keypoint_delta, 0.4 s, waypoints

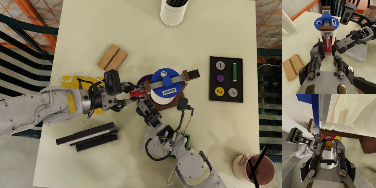R 0 803 156, -61 7 79, 22 97 8, 29. L -25 788 186, 91 35 23, 25 -1 -97, 24. Camera 915, 0 97 23, 100 0 0

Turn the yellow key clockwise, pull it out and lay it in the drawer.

R501513500511501504488447497 L501500498492501527504500481
